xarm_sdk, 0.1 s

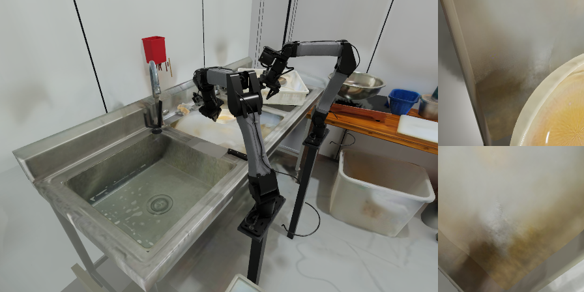R 288 -214 267, 38 9 -92, -70 -62 -35, 61. L 394 53 211, 9 -38 -92, -16 -92 37, 6. Camera -193 848 707, 48 -68 -55, -82 -58 0
right.set_servo_cartesian([287.7, -213.8, 266.7, -159.1, -9.6, -52.4])
right.set_gripper_position(560)
left.set_servo_cartesian([394.2, 52.5, 211.2, 158.2, -8.5, -6.7])
left.set_gripper_position(54)

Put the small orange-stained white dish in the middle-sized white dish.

right.set_servo_cartesian([301.2, -190.5, 251.8, -159.9, -11.0, -51.8])
right.set_gripper_position(569)
left.set_servo_cartesian([391.8, 15.4, 218.5, 159.0, -10.0, -5.1])
left.set_gripper_position(0)
